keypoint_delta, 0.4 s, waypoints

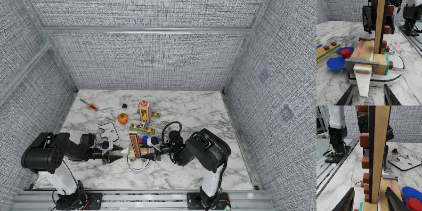R -75 769 333, -99 11 -9, -9 0 100, 48. L -200 822 348, 97 20 11, 11 0 -99, 44. Camera 869, 0 77 64, 100 -1 0

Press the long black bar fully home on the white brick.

R500501499496500550505500453 L500500499501500498499500506
